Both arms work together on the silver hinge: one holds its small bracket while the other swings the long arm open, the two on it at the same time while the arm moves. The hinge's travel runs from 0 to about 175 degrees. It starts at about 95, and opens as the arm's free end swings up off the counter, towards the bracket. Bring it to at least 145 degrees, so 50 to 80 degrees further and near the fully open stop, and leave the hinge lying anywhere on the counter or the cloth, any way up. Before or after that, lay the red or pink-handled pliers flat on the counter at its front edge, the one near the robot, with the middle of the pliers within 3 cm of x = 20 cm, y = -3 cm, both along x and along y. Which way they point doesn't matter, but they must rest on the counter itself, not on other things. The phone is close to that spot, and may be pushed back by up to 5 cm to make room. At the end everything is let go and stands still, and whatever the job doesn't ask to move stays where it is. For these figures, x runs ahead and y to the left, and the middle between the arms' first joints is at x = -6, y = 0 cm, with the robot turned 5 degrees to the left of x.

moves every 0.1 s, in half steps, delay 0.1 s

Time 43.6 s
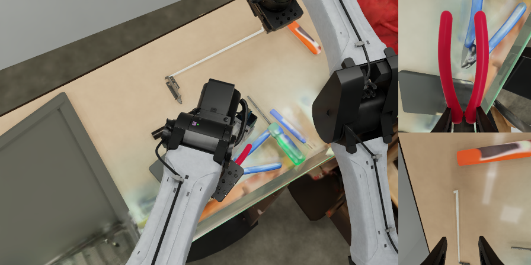C569 R532673374494598517549518415040 L504679291509599506574497433028

R500494500 L486482443520532489490
R500494500 L485484445521532487490
R500494500 L488504453518528488490
R499494502 L492518464518524488490
R500496500 L498522484516518489490
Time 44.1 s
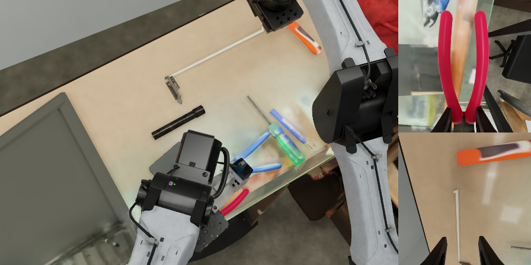C569 R532673374494598517549518415040 L500682276513599507563497422028

L504526502515512491490
R500506500 L507520518515508491490
R500508500 L508518521515506491490
R501510498 L505516518512504492490
R499510497 L502518516507502494490
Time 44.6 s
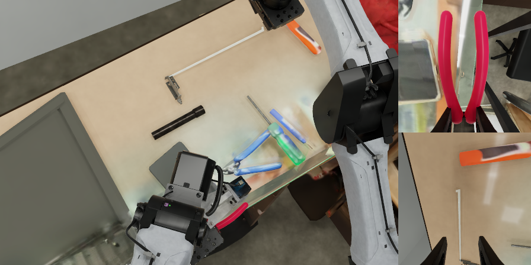C569 R532671374494598519549519415040 L499689274516598510558499418028

R501510498 L499516517505502493490
R499504502 L498518519504502495490
R498500504 L496516518
R498500504 L496514520
L497510523
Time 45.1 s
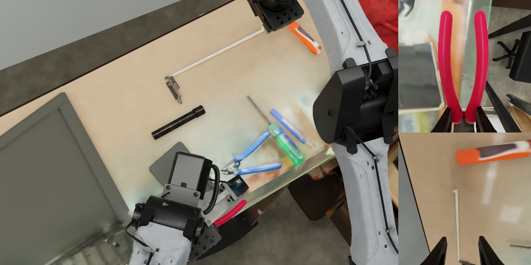C569 R532672374494598517549518415040 L498692276516598511558500418028

L497506521
L498504519
L499502513
L499502513
L499502513
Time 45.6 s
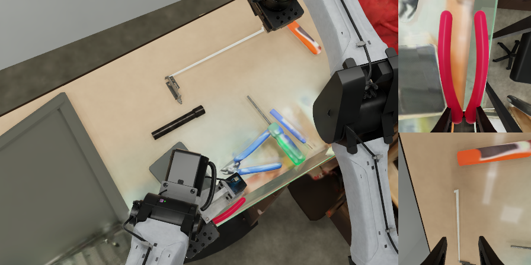C569 R532672374494598518549518415040 L498692277517598511557499418028

L500502511
L498502510
L497500507
L498500505
L498500504
